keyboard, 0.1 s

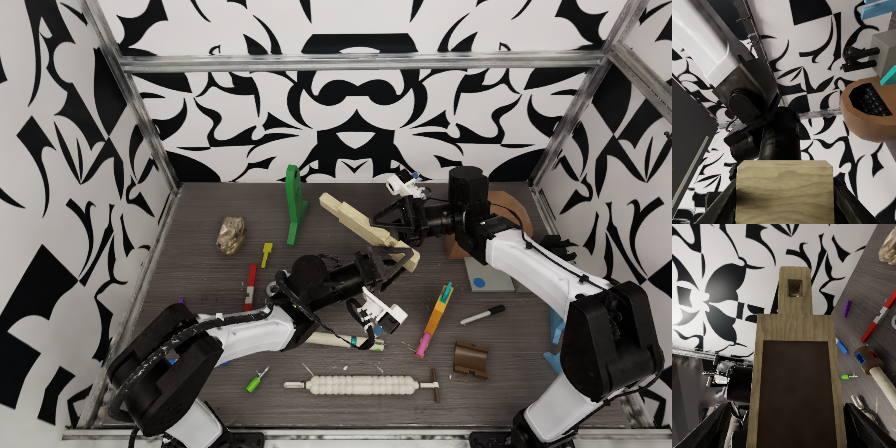R 74 576 455, -99 9 -11, 6 96 29, 79. L 124 596 399, 93 -15 32, 6 96 27, 60. Camera 882, 0 78 63, 100 0 0

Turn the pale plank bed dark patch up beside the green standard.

R> a2 L> x14
